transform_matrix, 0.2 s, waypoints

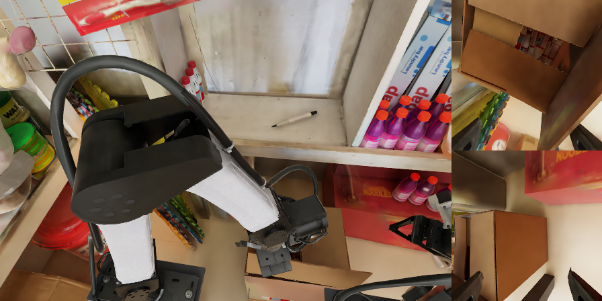R 235 -340 379, 42 51 -75, -1 -82 -57, 89. L 149 -1 423, 23 -1 -97, -91 -36 -21, 92. Camera -85 1 1038, 63 19 -75, 18 -98 -10
right matrix: 0.910 -0.012 0.415 0.235 -0.244 -0.823 0.512 -0.340 0.336 -0.567 -0.752 0.379; gripper: 0.089
left matrix: 0.346 -0.910 0.230 0.149 -0.934 -0.357 -0.007 -0.001 0.089 -0.213 -0.973 0.423; gripper: 0.092

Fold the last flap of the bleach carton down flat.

right matrix: 0.910 -0.012 0.415 0.236 -0.244 -0.824 0.512 -0.340 0.336 -0.567 -0.752 0.379; gripper: 0.090
left matrix: 0.305 -0.927 0.218 0.198 -0.950 -0.313 0.000 0.000 0.068 -0.207 -0.976 0.406
